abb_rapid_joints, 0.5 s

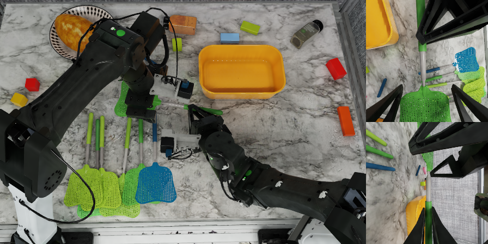R joints 50 86 28 41 26 -71, 307 -43 143, 88 39 -28, 32 -6 95, 12. L joints -31 118 109 -77 17 70, 327 44 147, -9 -29 -95, -97 22 2, 91. Camera 6 -4 850, 36 -2 -93, -2 -100 2
T_ROB_R: MoveAbsJ [50.3,85.7,27.5,41.0,25.6,-71.4], vmax, fine, tool0;
T_ROB_R: g_MoveTo 11.8;
T_ROB_L: MoveAbsJ [-31.4,118.3,109.4,-76.5,17.0,70.4], vmax, fine, tool0;
T_ROB_L: g_MoveTo 90.8;

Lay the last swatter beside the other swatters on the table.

T_ROB_R: g_MoveTo 0.0;
T_ROB_L: MoveAbsJ [-34.0,120.2,112.4,-76.6,14.7,66.8], vmax, fine, tool0;
T_ROB_L: g_MoveTo 91.8;
